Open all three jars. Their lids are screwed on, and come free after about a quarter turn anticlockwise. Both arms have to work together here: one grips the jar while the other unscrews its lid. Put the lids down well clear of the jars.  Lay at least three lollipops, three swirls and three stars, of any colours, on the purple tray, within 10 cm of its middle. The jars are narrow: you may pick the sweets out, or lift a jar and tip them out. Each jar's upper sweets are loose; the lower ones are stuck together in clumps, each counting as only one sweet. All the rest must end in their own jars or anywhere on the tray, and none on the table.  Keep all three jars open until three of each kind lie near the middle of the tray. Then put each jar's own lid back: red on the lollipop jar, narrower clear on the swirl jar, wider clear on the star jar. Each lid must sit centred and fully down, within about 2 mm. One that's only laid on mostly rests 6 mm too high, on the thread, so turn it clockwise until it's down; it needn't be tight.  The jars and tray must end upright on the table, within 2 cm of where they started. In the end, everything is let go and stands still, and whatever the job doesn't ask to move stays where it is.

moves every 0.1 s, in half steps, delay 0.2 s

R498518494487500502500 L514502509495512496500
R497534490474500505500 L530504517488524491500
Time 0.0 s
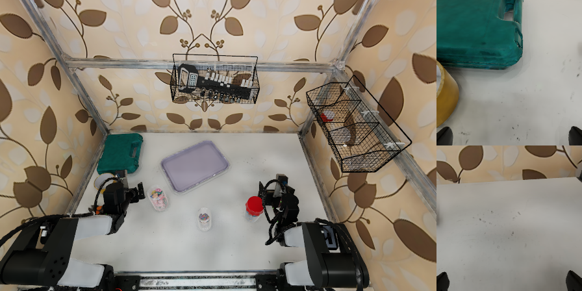C550 R564692355497528596600505502098 L406702355485553584599501517098

R491518492467500509500 L550478550489542486500
R487492500465500513500 L562448583494552479500
R476464495466496511500 L589430596498564477500
R467456479462490509500 L613434588496574475500
R452466446456482501500 L640450558493580478500
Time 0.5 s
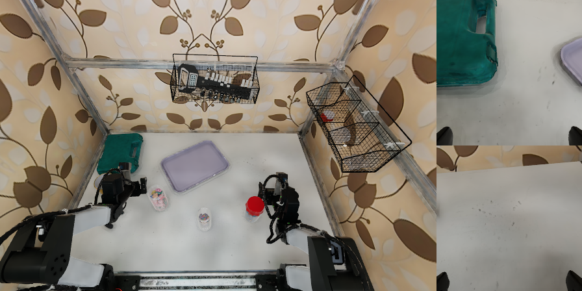C550 R563689356496540592600509501098 L414695366508554584600493496098

R441476421451476494500 L656458536493584478500
R430480395449466485495 L669468509496586481500
R428478379450460480495 L677470493500588483500
R428470369455454476500 L675476474502586483500
R428462367459452475500 L674476465506584485500
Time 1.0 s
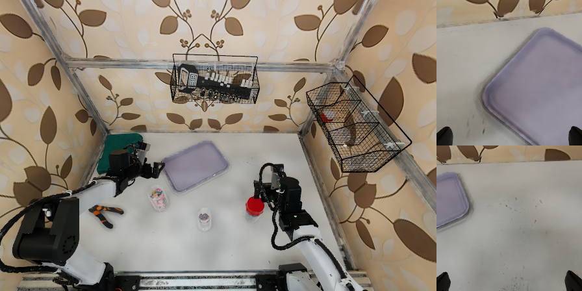C550 R552676347485554583599508513095 L437686376548552571587481455098

R437460382469454478500 L670480453511584484500
R446460398476458481500 L665484447515582484500
R466470428483470488500 L659490439517580482500
R476474451490478490500 L655494434518578481500
R490486473495488494500 L652492429522576479500
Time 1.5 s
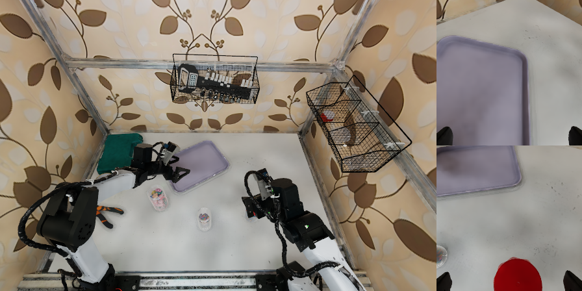C550 R536663326466568565589502545094 L473685368583544535548477415098

R495490484498494497500 L648490427526574475500
R500492493 L644490422528572474500
R499490496 L643490421530570473500
R499488498 L637492413530566473500
R499486498 L630492403528564471500
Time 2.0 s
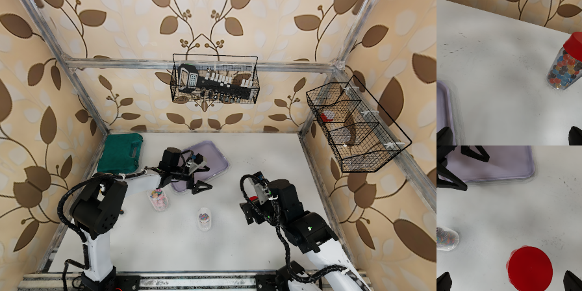C550 R535663322465571561588501548094 L503688353594533497503483402098

R499486498 L607496403522556476500
R500490500 L588498407517548480500
R500496500 L559496431511534484500
L539496451508524487500
L520494477506514491500
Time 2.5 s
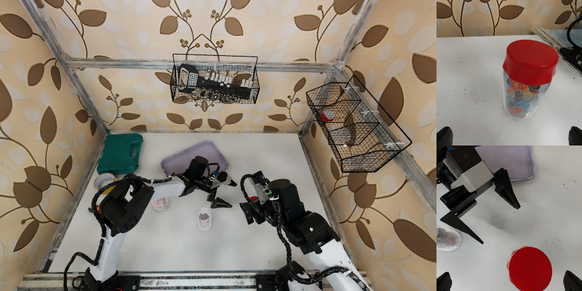C550 R535662322465570562587501549094 L523690336592525470471494404098

L511494492504510492500
L507494500504506492500
L506494501502506493500
L506494501504506495500
L506496501502506496500
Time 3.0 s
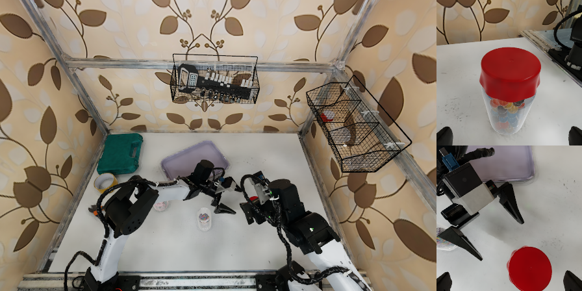C550 R535662322465570562587501549094 L527689331591523465465497406098

L504498499502504496500
hold
hold
hold
hold
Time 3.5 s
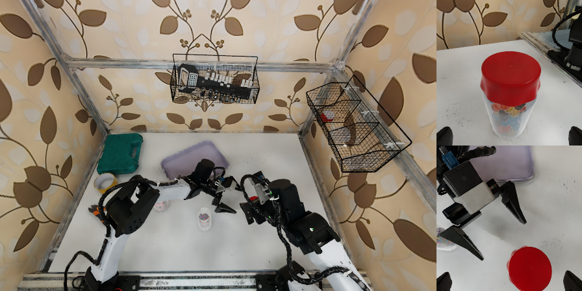C550 R535662322465570562587501549094 L527689331590522463463498407098

hold
L511508494497506500500
L522514489496512498500
L541520485495518496500
L555524474495524496500
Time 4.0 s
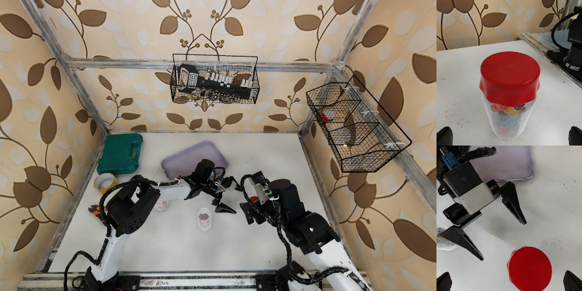C550 R535662322465570562587501549094 L528689331590521462462498408098

L565522464495526496500
L565520459493528498500
L549514466494520499500
L536508475497514500500
L516504485497508502500
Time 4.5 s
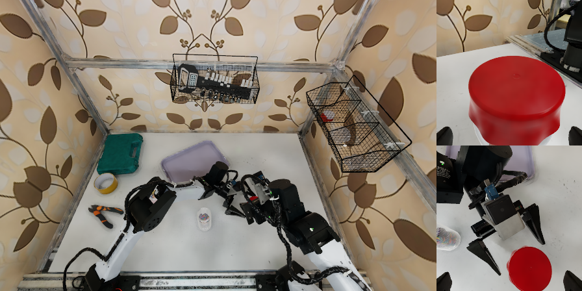C550 R535662322465570562587501549094 L540694328585517449449499414098

L507500492
L501502494
L499502496
L499502496
L500502497
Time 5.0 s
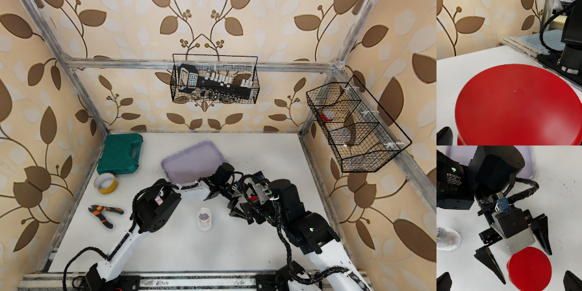C550 R535662322465570562587501549094 L543695326582516446445499417098

hold
hold
hold
hold
hold
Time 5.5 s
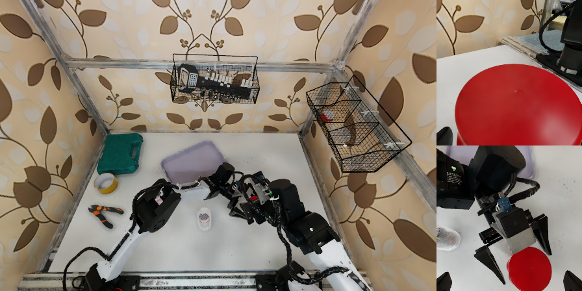C550 R535662322465570562587501549094 L543695325582517445445498417098

hold
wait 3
L500498500502500499460
L500498500502500499460
L500498500502500499476
L500498500500500500483
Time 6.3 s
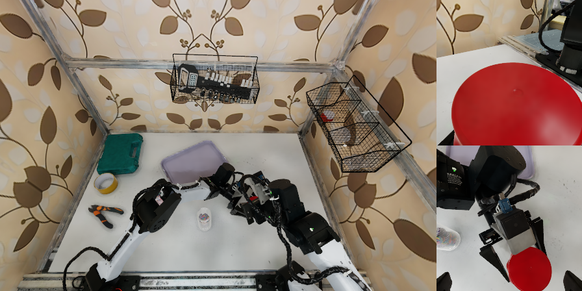C550 R535662322465570562587501549094 L543695325582517445444498417073

L500498500500500500483
L500500500500500500483
L505478504502496499490
L509456506502494496490
L494440509507482492490
L478422514509470488490
R490508513504502502500 L454428512508462491490
